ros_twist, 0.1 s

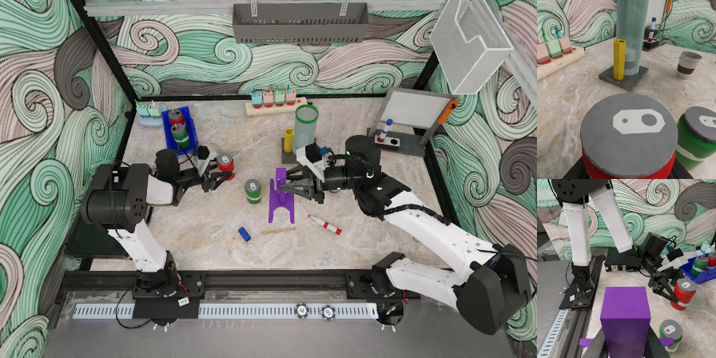R 188 -25 275, 2 99 -17, 100 -4 -8, 28. L 344 158 96, 44 -87 -23, -89 -46 7, 52. Camera -157 2 876, 51 2 -86, 0 -100 -2

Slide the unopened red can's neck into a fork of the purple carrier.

right_twist: {linear: {x: -0.007, y: 0.009, z: 0.017}, angular: {x: -0.01, y: -0.15, z: 0.05}}
right_gripper: {position: 0.000}
left_twist: {linear: {x: 0.023, y: -0.039, z: 0.072}, angular: {x: -0.02, y: -0.09, z: -0.13}}
left_gripper: {position: 0.011}
